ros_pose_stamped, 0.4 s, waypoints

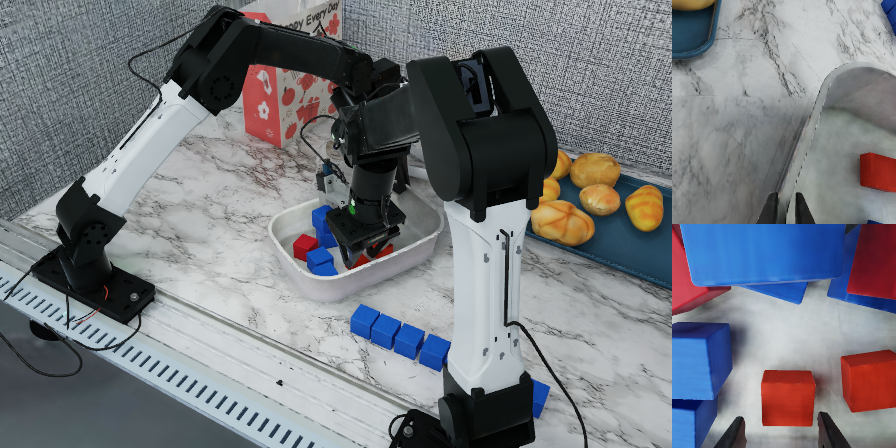R 231 -29 42, 5 13 -99, 89 -46 -2, 41. L 401 -21 64, -26 -74 -63, -96 11 26, 11. Camera -366 -326 658, 67 38 -64, 49 -87 0
right_pose: {position: {x: 0.2314, y: -0.0294, z: 0.0424}, orientation: {x: -0.852, y: -0.518, z: -0.055, w: 0.044}}
right_gripper: {position: 0.0410}
left_pose: {position: {x: 0.4008, y: -0.0213, z: 0.0641}, orientation: {x: 0.641, y: -0.634, z: 0.186, w: 0.390}}
left_gripper: {position: 0.0113}

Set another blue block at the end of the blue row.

right_pose: {position: {x: 0.2036, y: -0.0099, z: 0.1224}, orientation: {x: -0.883, y: -0.469, z: -0.030, w: 0.017}}
right_gripper: {position: 0.0401}
left_pose: {position: {x: 0.4007, y: -0.0218, z: 0.0645}, orientation: {x: 0.642, y: -0.632, z: 0.187, w: 0.391}}
left_gripper: {position: 0.0020}
